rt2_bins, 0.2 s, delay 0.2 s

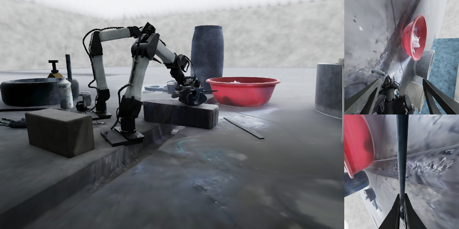R 472 -6 200, 61 19 -77, -70 -33 -63, 7. L 414 191 416, 79 -11 -60, 58 -19 79, 84. Camera -331 -1163 394, 50 84 -23, 86 -51 -1

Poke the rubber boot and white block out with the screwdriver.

0 128 127 130 128 127 127 255 128 128 128 128 128 128 28
